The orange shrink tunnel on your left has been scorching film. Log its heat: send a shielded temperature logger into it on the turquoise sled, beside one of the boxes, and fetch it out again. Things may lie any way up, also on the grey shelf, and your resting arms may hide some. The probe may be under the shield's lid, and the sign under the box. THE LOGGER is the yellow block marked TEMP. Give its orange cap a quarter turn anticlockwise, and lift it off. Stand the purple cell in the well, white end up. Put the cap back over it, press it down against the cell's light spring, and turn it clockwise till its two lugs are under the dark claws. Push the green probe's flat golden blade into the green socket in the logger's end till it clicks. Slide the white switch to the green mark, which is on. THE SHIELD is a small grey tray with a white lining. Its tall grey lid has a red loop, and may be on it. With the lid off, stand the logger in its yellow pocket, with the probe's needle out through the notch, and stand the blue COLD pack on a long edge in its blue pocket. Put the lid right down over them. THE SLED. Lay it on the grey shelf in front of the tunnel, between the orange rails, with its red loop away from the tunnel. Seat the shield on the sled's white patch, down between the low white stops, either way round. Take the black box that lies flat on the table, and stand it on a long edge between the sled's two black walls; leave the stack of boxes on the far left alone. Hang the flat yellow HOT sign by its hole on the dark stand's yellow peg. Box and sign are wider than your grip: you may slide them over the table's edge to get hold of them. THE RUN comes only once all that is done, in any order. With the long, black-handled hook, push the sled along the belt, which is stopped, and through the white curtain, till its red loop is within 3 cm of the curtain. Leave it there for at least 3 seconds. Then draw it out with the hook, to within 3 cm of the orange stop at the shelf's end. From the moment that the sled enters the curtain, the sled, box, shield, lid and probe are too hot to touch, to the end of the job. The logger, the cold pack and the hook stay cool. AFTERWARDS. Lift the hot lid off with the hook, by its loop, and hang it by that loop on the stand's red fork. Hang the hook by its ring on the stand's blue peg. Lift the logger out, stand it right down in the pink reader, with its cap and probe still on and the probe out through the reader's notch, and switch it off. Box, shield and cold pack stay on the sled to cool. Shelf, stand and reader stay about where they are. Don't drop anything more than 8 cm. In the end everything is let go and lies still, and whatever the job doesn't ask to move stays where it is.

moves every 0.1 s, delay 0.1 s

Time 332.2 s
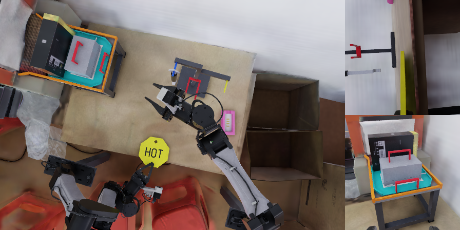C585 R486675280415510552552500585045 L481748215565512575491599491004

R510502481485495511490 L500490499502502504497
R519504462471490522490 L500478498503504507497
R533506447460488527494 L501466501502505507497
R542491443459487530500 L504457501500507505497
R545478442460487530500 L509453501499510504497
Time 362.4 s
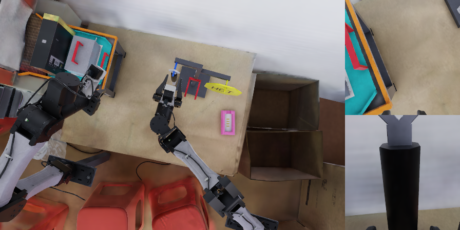C585 R505703296528501596596502472046 L444688284534583544578501438023

R499508501
R499507501
R499507501
R499506501
R500504501
hold
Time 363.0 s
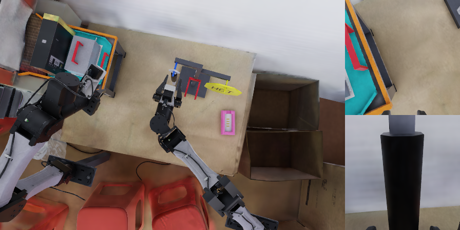C585 R505705296528502596596500472046 L444688284534583544578501438023

hold
R500499501501500500460
R500499500501500500460
R500499500501500500476
R500499500501500500482
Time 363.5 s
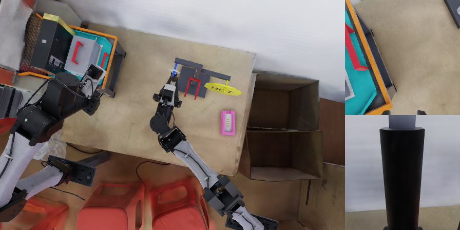C585 R505705297528503596596500472020 L444688284534583544578501438023

R500499500501500500482
R500499500501500500482
hold
hold
hold
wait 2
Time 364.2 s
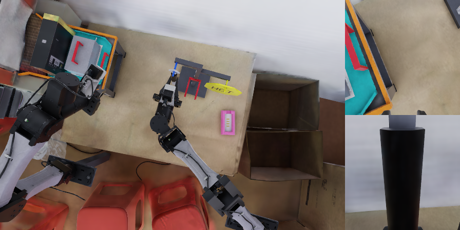C585 R505705297528502596596500472020 L444688284534583544578501438023

hold
R499498500
R498496499
R497494498501500501490
R496492498
R495491495
R494491493501498501490
R494490491
R496490490500498500490
R497489487
R496488485498498499490
